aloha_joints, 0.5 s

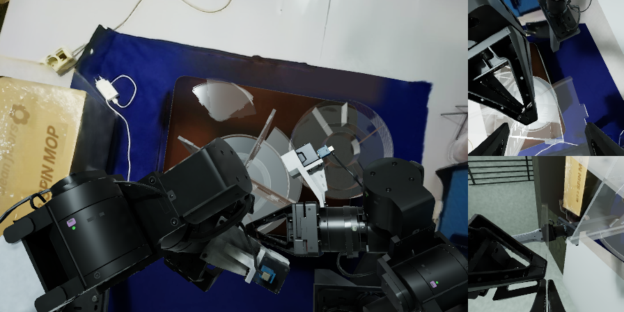R joints 27 56 41 -24 -61 58, 154 -68 347, -6 95 -30, -6 -30 -95, 4. L joints -58 96 99 -72 22 54, 144 -38 352, -14 -47 -87, -91 42 -8, 79. Camera 174 -38 835, 16 1 -99, 5 -100 0
[-1.012, 1.680, 1.728, -1.265, 0.378, 0.939, 0.84, 0.465, 0.982, 0.708, -0.421, -1.073, 1.021, 0.04]

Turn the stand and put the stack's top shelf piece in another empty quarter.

[-1.011, 1.672, 1.734, -1.258, 0.378, 0.941, 1.00, 0.465, 0.982, 0.708, -0.397, -1.083, 1.021, 0.00]
